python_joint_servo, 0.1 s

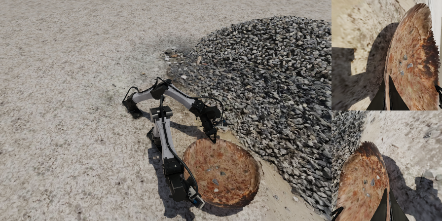R joints -111 102 69 -29 -41 -10, -45 -598 129, 49 -58 -65, -85 -16 -50, 3. L joints -60 144 122 -28 22 -43, 264 -398 74, -2 -71 -70, -42 -63 65, 4. Camera -350 -758 1087, 38 54 -75, 82 -57 0
right.servo_j([-1.946, 1.772, 1.200, -0.513, -0.722, -0.166])
right.gripper.move(0.003)
left.servo_j([-1.040, 2.508, 2.128, -0.483, 0.391, -0.749])
left.gripper.move(0.004)

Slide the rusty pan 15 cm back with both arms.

right.servo_j([-1.938, 1.773, 1.182, -0.527, -0.695, -0.135])
right.gripper.move(0.000)
left.servo_j([-1.043, 2.500, 2.114, -0.483, 0.380, -0.708])
left.gripper.move(0.000)
